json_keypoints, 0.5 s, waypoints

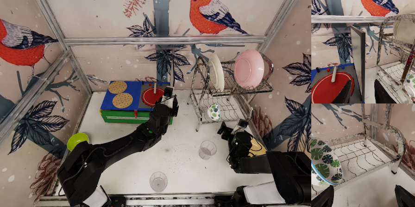R 350 -365 111, 91 -33 -24, -36 -93 -7, 90. L 405 -11 309, 95 -30 -1, -30 -95 -1, 35. Camera -48 61 797, 64 0 -77, -1 -100 -1
{"right": {"points": [240.6, -325.6, 139.6, 369.8, -314.0, 114.4, 330.4, -416.8, 106.9]}, "left": {"points": [290.8, 25.7, 310.5, 396.8, -36.8, 308.8, 413.4, 15.2, 309.5]}}

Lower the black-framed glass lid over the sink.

{"right": {"points": [240.7, -325.6, 139.8, 369.8, -314.0, 114.7, 330.4, -416.9, 107.2]}, "left": {"points": [334.7, 9.2, 311.2, 440.7, -53.3, 311.5, 457.3, -1.5, 311.9]}}
